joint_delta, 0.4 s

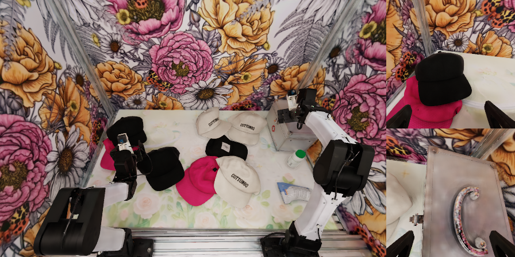R joints -12 115 99 -29 9 -18, 538 -442 187, 65 -29 -70, -8 -95 32, 93. L joints -1 84 21 50 -18 -3, 387 350 147, 93 29 -22, 30 -95 -2, 93. Camera -61 58 795, 64 -1 -76, -1 -100 0

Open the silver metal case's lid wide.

R454498523500355548500
